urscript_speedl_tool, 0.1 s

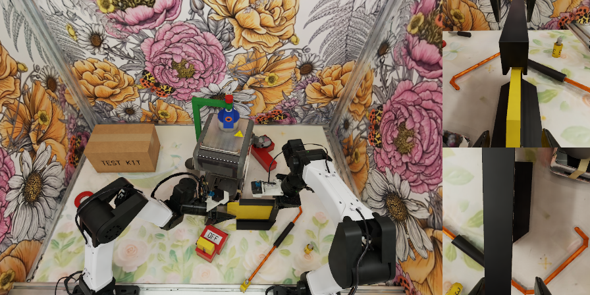R 179 741 383, -24 97 3, 2 -2 100, 40. L 29 801 379, 97 26 0, 0 2 -100, 45. Camera 883, 0 77 64, 100 1 0

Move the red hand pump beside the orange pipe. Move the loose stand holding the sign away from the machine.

speedl(in_tool([-0.020, 0.041, -0.136, -0.20, 0.16, 0.15]), a=5) # right
rq_move(60) # right
speedl(in_tool([0.038, 0.001, -0.073, -0.01, -0.15, -0.06]), a=5) # left
rq_move(133) # left
